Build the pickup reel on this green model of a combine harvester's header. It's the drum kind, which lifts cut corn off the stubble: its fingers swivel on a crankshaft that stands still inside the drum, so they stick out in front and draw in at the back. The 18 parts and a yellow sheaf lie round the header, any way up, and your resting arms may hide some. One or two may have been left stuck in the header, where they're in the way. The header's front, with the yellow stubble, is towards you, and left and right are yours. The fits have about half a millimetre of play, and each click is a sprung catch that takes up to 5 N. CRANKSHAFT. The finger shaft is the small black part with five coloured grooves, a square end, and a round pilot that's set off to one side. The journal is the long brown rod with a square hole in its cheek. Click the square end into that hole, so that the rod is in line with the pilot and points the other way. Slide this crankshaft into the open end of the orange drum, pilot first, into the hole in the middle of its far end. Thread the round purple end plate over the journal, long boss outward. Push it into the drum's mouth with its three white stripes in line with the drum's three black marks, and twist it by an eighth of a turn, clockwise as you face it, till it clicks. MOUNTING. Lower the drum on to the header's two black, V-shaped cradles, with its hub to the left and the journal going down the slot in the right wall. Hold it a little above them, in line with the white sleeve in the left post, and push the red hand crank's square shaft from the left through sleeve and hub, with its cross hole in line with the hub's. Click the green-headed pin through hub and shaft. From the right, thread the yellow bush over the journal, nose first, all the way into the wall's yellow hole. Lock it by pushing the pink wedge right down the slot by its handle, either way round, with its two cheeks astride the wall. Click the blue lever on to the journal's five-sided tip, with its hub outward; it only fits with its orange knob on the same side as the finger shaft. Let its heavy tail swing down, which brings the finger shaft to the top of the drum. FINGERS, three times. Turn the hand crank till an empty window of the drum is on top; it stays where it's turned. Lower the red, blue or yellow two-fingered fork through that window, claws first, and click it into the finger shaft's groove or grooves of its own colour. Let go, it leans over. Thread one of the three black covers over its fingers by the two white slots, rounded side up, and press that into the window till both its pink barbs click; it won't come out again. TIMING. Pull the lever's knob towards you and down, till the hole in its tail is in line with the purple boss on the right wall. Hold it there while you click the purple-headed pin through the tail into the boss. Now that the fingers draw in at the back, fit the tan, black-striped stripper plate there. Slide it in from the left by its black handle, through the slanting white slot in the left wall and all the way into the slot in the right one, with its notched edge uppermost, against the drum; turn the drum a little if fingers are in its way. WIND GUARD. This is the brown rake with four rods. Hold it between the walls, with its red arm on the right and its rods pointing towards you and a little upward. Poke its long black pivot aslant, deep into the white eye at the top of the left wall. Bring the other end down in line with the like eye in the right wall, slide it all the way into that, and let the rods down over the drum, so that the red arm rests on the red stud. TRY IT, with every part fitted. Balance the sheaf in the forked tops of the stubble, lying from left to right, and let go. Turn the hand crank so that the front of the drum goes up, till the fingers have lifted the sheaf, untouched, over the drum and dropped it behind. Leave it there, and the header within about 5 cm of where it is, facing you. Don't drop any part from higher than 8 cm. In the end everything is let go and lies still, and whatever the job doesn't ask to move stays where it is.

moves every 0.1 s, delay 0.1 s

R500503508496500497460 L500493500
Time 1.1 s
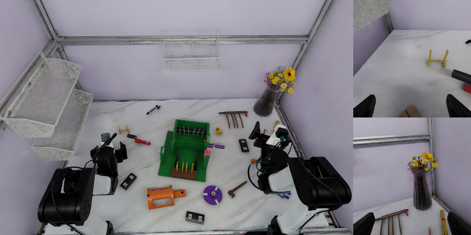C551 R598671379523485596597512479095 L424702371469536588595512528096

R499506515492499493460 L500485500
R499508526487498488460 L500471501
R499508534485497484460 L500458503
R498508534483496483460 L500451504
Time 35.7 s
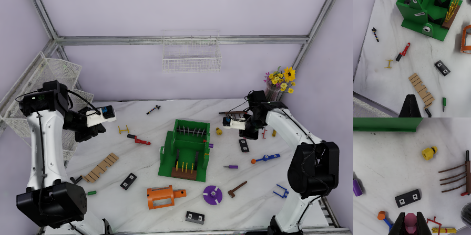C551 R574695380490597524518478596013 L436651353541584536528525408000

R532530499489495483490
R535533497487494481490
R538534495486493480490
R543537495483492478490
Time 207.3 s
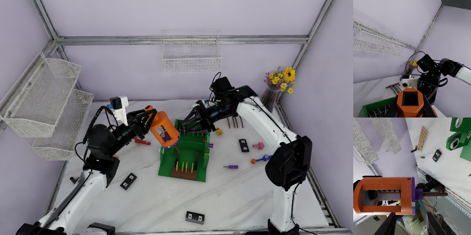C551 R506654360412539475545586475038 L481629360570482569555454431026

L501504501
L501504501
L501504501
L501503501
L500503501
L500502501
L500502501
L500502501
L500502501
L500502501
L500502501
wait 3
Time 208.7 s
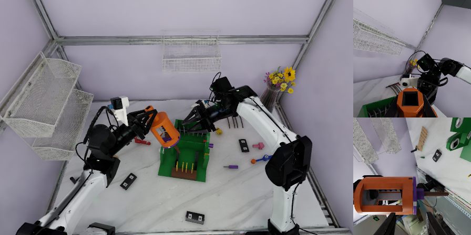C551 R506654360412539475545586476038 L482630360571483569556453431026

R493502498500501500500
R487503497
R486501496
R486495497503502501500
R488493499504502501500
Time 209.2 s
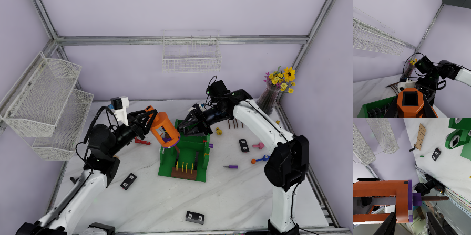C551 R503658358412539473546585474038 L482630360571483569556453431026

R491494500504503500500
R491494501504502500500
R491495501504502500500
R490495499504502500500
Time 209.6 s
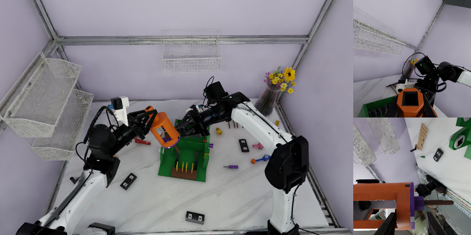C551 R500658357411538474545585474038 L481630360571483569556453431026

R492496500504502499500
R493496501503503499500
R496493502504503500500
R497493502504502500500
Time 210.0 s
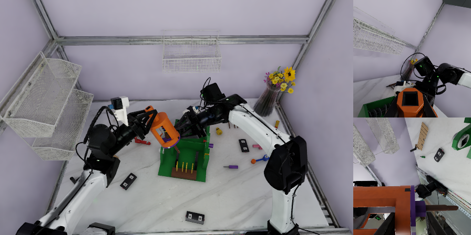C551 R498659357412539474545585474038 L481630360571483569556453431026

R499492502504502500500
R500491502504502499500
R500491502504502499500
R499491501504502500500
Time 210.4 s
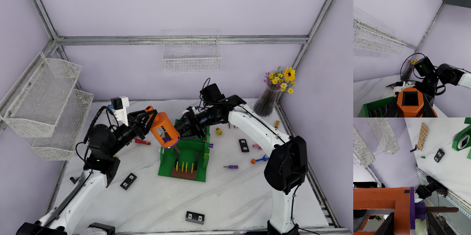C551 R498660357412539474545585474038 L482631360571483569556453431026

R500491501503502500500
R500492501503501500500
R500496501
hold
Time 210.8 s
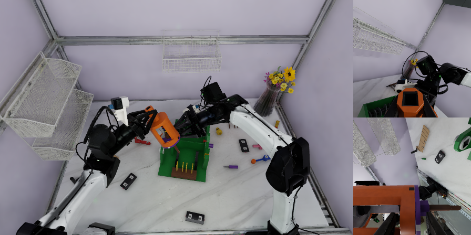C551 R498658357411540476545586475038 L482631360571483569556453431026

hold
hold
R499500500500500500461
R499501500500500500461
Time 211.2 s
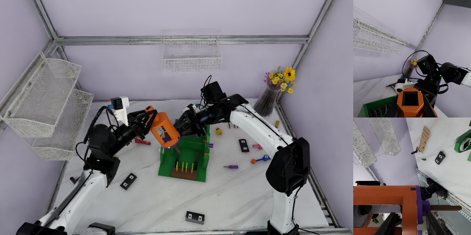C551 R498657357411540477545586476022 L481630361570483569556453432026

R499501500499499501478
R499501500499499501477
R499501499499499501477
R499501500499500501477
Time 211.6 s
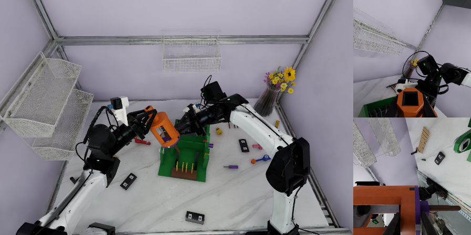C551 R498657357411540477545586476024 L481630361570483569556453432026

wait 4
L500500500499500500514
L501500500499500500512
L501500500499500500511
hold
R500498499
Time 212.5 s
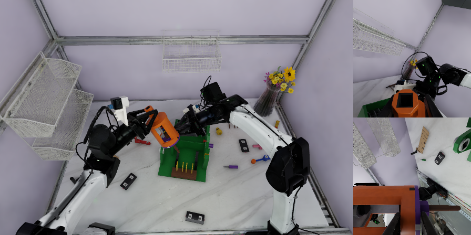C551 R497658357411540477545586475024 L482630360570482569556453431037

R501498499
R501498499 L497502498
R501498499 L494503495
R501498499 L490504491
L488506489
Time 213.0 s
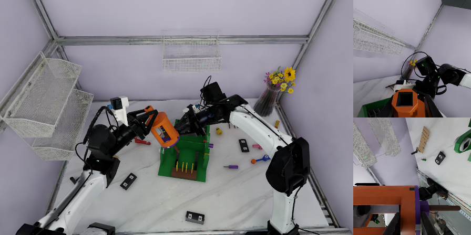C551 R497658357411539477544586475024 L481629359570482569556453431037

L488509489
L491511491
L493512492497502501500
L493512493497501501500
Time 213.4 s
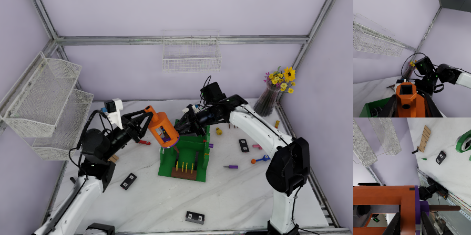C551 R497657357411539476544586476023 L477629356570481569556454431037

L493512493497501501500
L493513494497501501500
L493515496496500501500
L495515498496500500500
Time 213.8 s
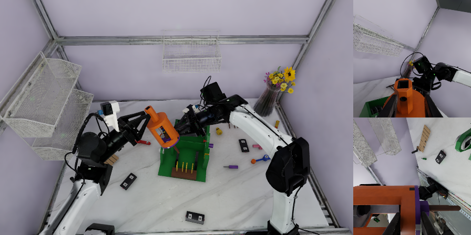C551 R497658357411539476544586475024 L476628354571480568555455430037

L497514500496500500500
L497512501496500500500
L497511502497500500500
L497511502497499501500
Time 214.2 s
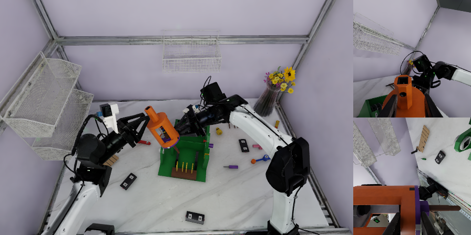C551 R497658357411540476545586475024 L475629353571481568555455430037

L498511502497499501500
L498509502
L498506502
L499504501
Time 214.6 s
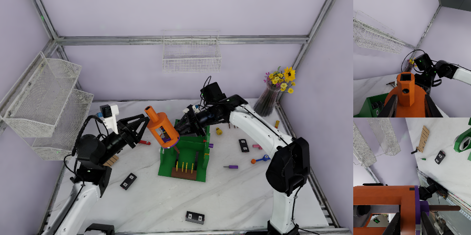C551 R497658357411540477545586475024 L475631353571482569555453431037

L500503501
L500502500
hold
hold
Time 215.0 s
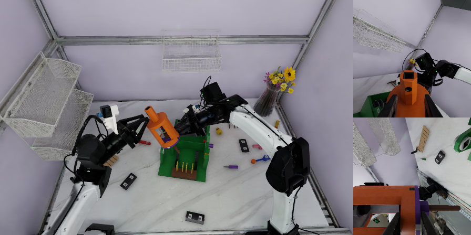C551 R497658357411540477545586475024 L475632354570483569555453432037

hold
hold
hold
L497493500
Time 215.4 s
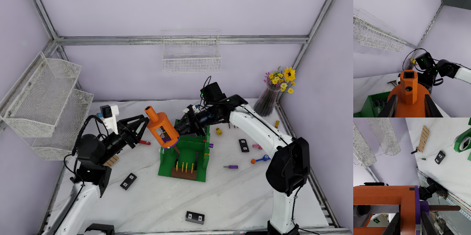C551 R497658357411540477545586475024 L475632354570483569556453432037

L494487500
L488475499
L485462498
L482459508502498504500
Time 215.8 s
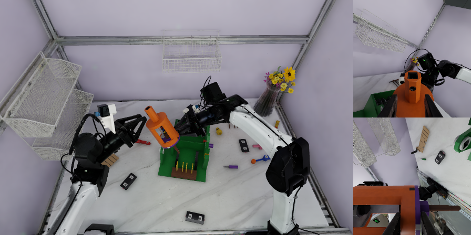C551 R497658357411540477545586475024 L472630354570485570557453433037

L482466519500496509500
L488482519498497508500
L493506529495496511500
L496523535494494514500
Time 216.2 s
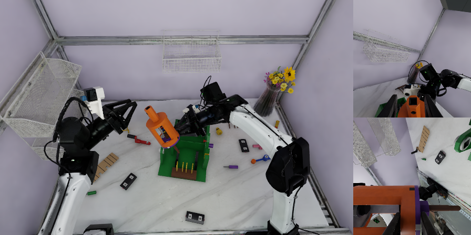C551 R497658357411540477545586475024 L466618358567486573563460434037

L496523537495494515500
L496523537497493517500
L496523536499493519500
L497520532500494517500
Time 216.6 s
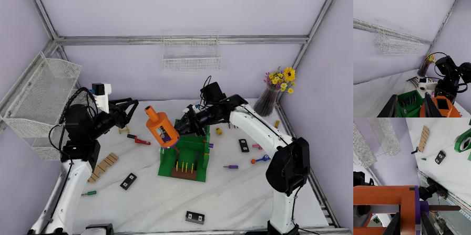C551 R497658357411540477545586475024 L464627368565501576571465439037

L499524533499495519500
L499527533498495521500
L500522528499496518500
L499527527499497520500
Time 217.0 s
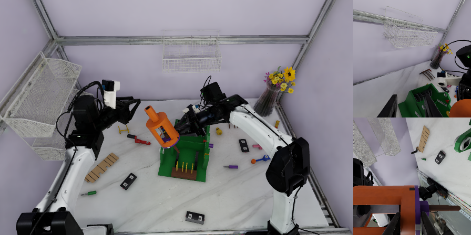C551 R497658357411540477545586475024 L464636379560516579580479444037

L499531528498498522500
L500524524499499518500
L500528524498500520500
L500532522497502522500
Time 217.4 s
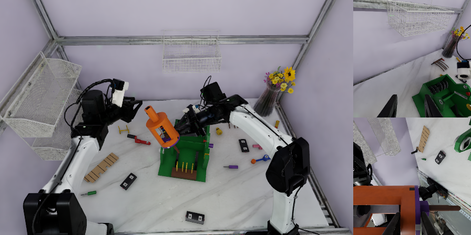C551 R497658357411540477545586475024 L463646385555529578583492445037

L501523519498502518500
L500529517497503519500
L500534515496504522500
L499537516495506525500
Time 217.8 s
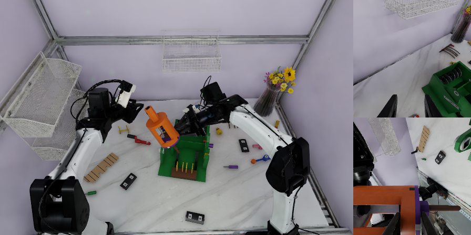C551 R497658357411540477545586475024 L462654390551542575581505442037

L498540514494507526500
L495541508493509526500
L494540503493510526500
L493537499492512525500
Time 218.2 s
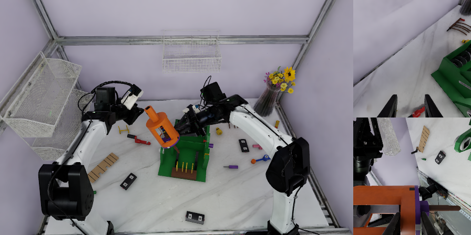C551 R497658357411540477545586475024 L461666393544558568573520435037

L492536496491514525500
L491534492490515524500
L490533489490516523500
L489532485489517522500
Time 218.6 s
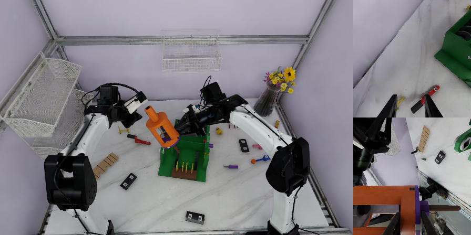C551 R497658357411540477545586475024 L458675391538572557557530424037

L488531483488518521500
L488529481487519520500
L488528479486519519500
L487526477486520518500
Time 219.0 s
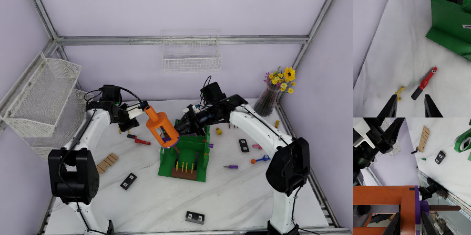C551 R497658357411540477545586475024 L455681387533583545539532414037

L486525475485520517500
L486523474485521515500
L486522473484522514500
L486521474483523513500
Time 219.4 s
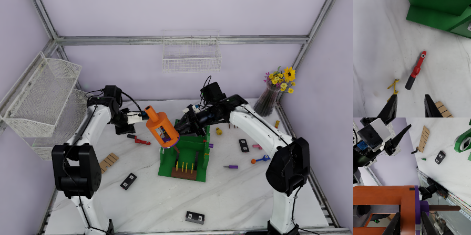C551 R497658357411540477545586475024 L451687380526592528513526404037

L487520476482523512500
L488524484482523510500
L489528491482523509500
L492533504484517507500
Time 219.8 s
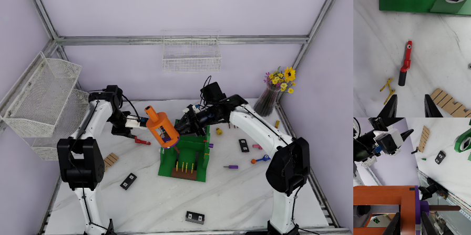C551 R497658357411540477545586475024 L448690379522597515492517402037

L496534511487511504500
L498529510490506503500
L500524508492503502500
L501521506494501501500
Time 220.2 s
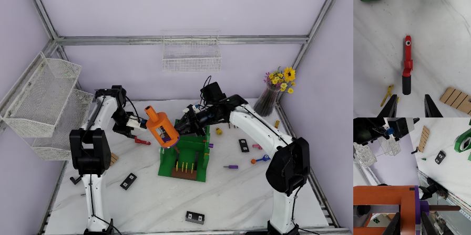C551 R497658357411540477545586475024 L447700385518598505479508403037

L502519506494501501500
L502521503494500500500
L503521501494500500500
L503520498494500500500
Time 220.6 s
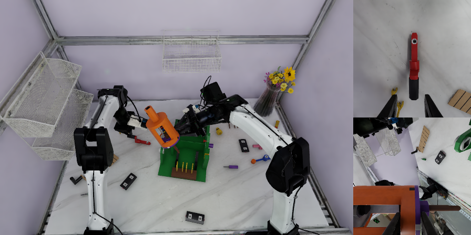C551 R497658357411540477545586475024 L447703388518598504479508403037

L503518498495500500500
L503519498496500500500
L503519497495499500500
L504522495495499500500
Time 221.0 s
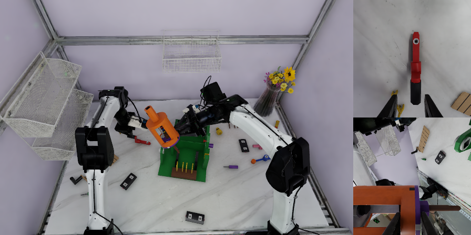C551 R497658357411540477545586475024 L447705389518598504478508403037

L504520494494499500500
L503518493494499500500
L503514494494499500500
L503513493494499500500
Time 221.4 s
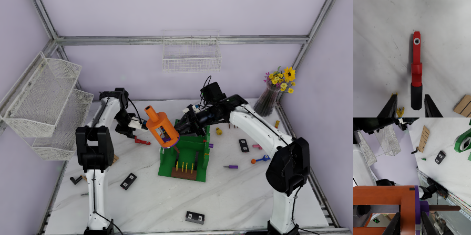C551 R497658357411540477545586475024 L447707389518598505478509403037

L503513493494499500500
L503513493494499500500
L503512493494500500500
L503508493495500500500
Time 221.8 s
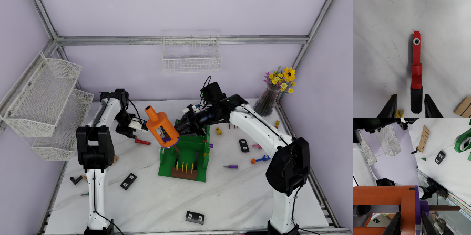C551 R497658357411540477545586475024 L447710389518598502478506403037

L503503495497500500500
L502498497
L501497499
L500497500
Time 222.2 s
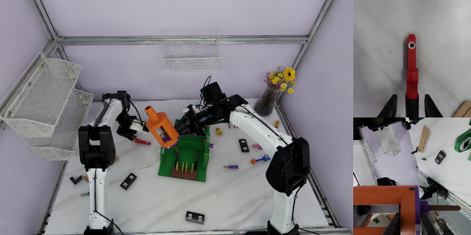C551 R497658357411540477545586475024 L448711388518598499478503402037

L500497500
L500497501
L500497501
L500497501
L500497501
L500497501
L500497501
L500497501
L500497501
L500497501
L500497501
L500498501
L500498501
L500498501
R498509499503501495490 L500498501
R497518498505503489490 L500498501
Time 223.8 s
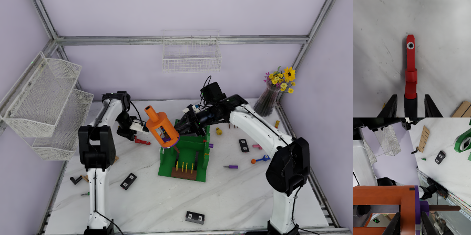C551 R497658357411540477545586475024 L448711387518598499478503402037

R497528496507506483490 L500498501
R496535492509507478490 L500498501
R500537486508508475490 L500498501
R503538485508509473490 L500498501
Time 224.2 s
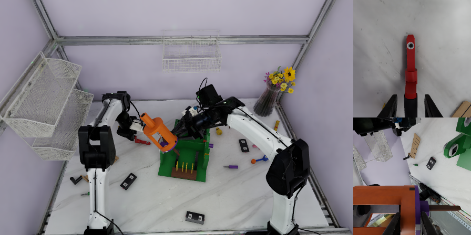C551 R495664355418555484557580481024 L448711387518598499478503402037

R508537484507511471490 L500498501
R513537484507512470490 L500498501
R518534483507512470490 L500498501
R522532483508512470490
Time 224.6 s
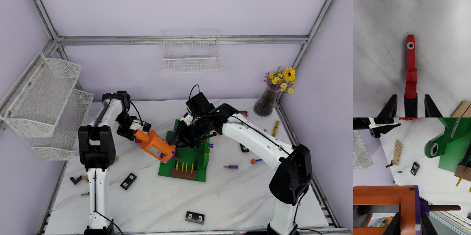C551 R495671348433574494574566484024 L448711387518598499478503402037

R525528484509513470490
R528526485511513470490
R531522486513513471490
R535519488515513471490
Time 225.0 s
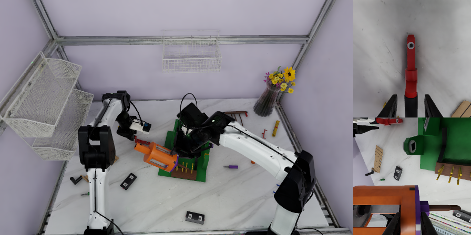C551 R498675342449586505585551486024 L448711387518598499478503402037

R538515491517512472490
R539511493518512473490
R540506495520512474490
R541503497522512474490
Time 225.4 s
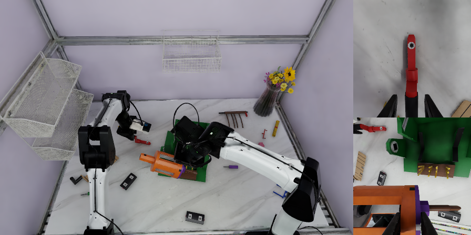C551 R505676336470593523594533487024 L448710388518598499478503402037

R541499500524511475490
R541495503526511476490
R541492508528510477490
R539490512529509478490
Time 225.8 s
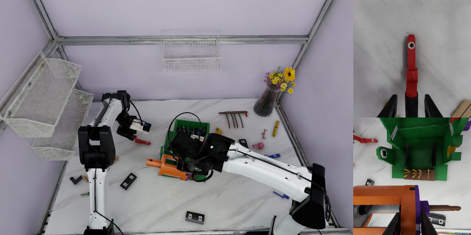C551 R512673333486590542597520489024 L448710388518598499478503402037

R535494525530509479490
R531498536532508480490
R525507547527508483490
R519512550522506487490
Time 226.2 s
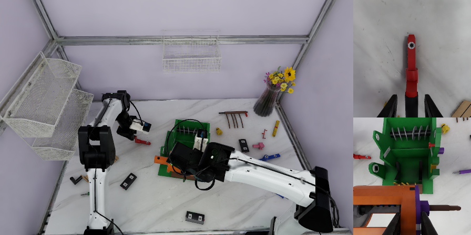C551 R518673337498580559599510490024 L448710388518598499478503402037

R514510548517505490490
R512513544515505491490
R510515536512504490490
R509518531510504490490
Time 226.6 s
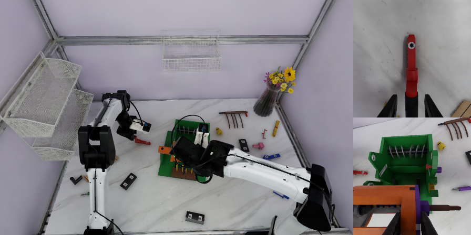C551 R519675349499575567599511489024 L448710388518598499478503402037

R510516523508504490490
R511516519508504490490
R512516517507504490490
R513518516507505490490
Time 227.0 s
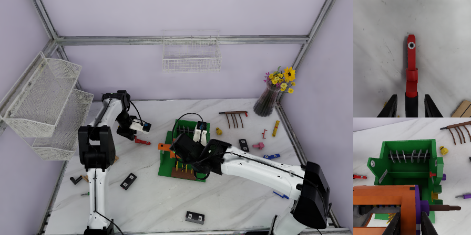C551 R518677352499573568599510490024 L448710388518598499478503402037

R514518516507505490490
R513519513506505490490
R513519512506505490490
R513519511506506491490
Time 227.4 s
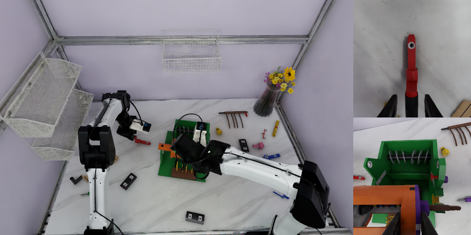C551 R519679354499573568599510491024 L448710388518598499478503402037

R513517510506506491490
R514514509506506491490
R514512509506506491490
R514511509506506491490
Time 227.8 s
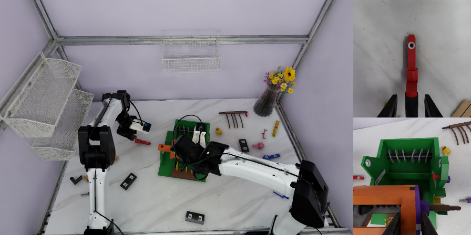C551 R518681354499573569599510491024 L448710388518598499478503402037

R514511509506506491490
R515511509505506491490
R514509508505506491490
R512503507505505493490
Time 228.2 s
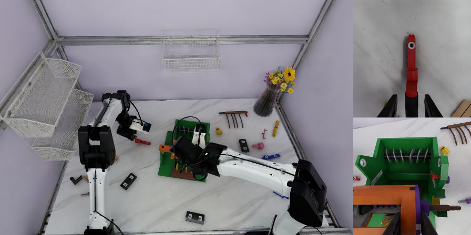C551 R520685355504572569599505489024 L448710388518598499478503402037

R508497505505504496490
R506495503504502498490
R503496502502502499490
R502498500
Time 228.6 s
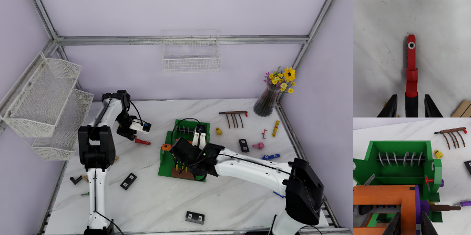C551 R522684357508569572599502487024 L448710388518598499478503402037

R501498500
hold
hold
hold
L503508499497499499500
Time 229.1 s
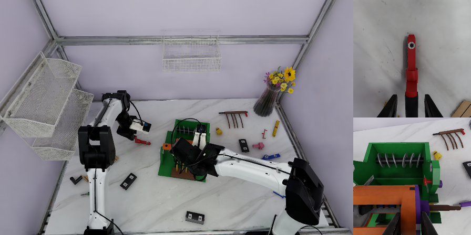C551 R522684357509569572599502486024 L448710388518598499478503402037

L505514498495498499500
R499498500 L505515497494498499500
R498498500 L506523494493499499500
R498498500 L506529492492499499500
